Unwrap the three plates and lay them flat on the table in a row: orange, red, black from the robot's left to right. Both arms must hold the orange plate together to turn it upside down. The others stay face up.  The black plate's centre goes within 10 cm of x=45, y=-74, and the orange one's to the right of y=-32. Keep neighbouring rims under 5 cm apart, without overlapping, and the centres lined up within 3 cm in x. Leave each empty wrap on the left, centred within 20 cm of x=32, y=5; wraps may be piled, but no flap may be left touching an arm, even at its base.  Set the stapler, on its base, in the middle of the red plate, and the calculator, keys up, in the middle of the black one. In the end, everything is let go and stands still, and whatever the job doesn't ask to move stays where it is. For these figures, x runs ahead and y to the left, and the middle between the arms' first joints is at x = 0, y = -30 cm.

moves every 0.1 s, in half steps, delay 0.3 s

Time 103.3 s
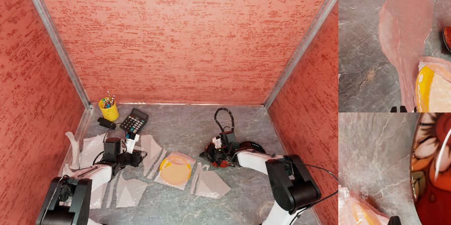C549 R542707359437570533562571467000 L475697356569552550572446456004

R470498404495502495500
R473492411497504495500
R485492441501508496500
R480496446501510496500
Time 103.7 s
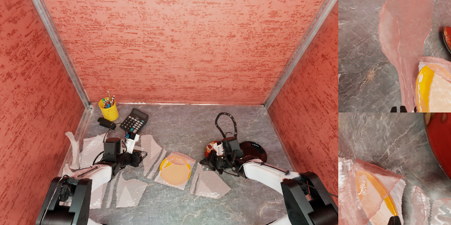C549 R538702345435570529563571470000 L475697356569552550572446456004

R474502445499510496500
R463502436499508496500
R454502442500508498500
R451504452502512498500
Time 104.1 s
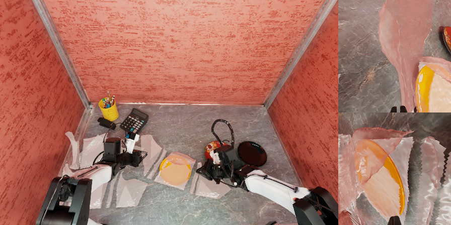C549 R532700333435571528564571470000 L475697356569552550572446456004

R453508463502514498500
R465526478503514496500
R477546492503514496500
R491566503503514494500
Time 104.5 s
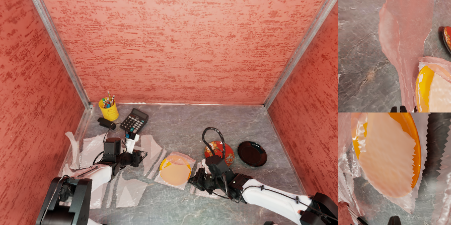C549 R522700322434571525565570471000 L475697356569552550572446456004

R501572504503512496500
R500554498506510499500
R498542488506508499500
R499546464503506494500
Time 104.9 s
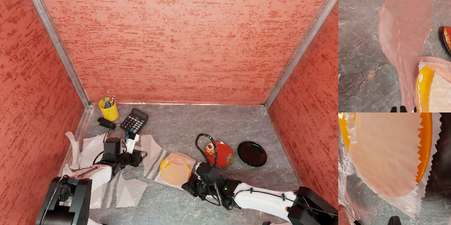C549 R516706319436572526565569469000 L475697356569552550572446456004

R502548446498506490500
R504550434494506487500
R507552426490504484500
R527536439491508482500
